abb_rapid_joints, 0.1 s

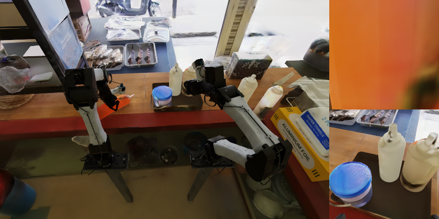R joints 20 45 50 -33 1 0, 271 -164 273, 83 29 -47, 33 -94 0, 80. L joints 6 105 70 -54 5 53, 330 284 42, 3 -8 -100, -73 -68 3, 74. Camera -342 -4 796, 65 -3 -76, -3 -100 1
T_ROB_R: MoveAbsJ [20.3,45.1,49.8,-33.0,1.1,0.0], vmax, fine, tool0;
T_ROB_R: g_MoveTo 79.6;
T_ROB_L: MoveAbsJ [6.4,104.9,70.1,-53.7,5.0,53.3], vmax, fine, tool0;
T_ROB_L: g_MoveTo 74.2;

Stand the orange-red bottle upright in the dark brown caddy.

T_ROB_R: g_MoveTo 79.7;
T_ROB_L: MoveAbsJ [6.1,102.8,68.0,-50.5,6.5,54.6], vmax, fine, tool0;
T_ROB_L: g_MoveTo 67.5;
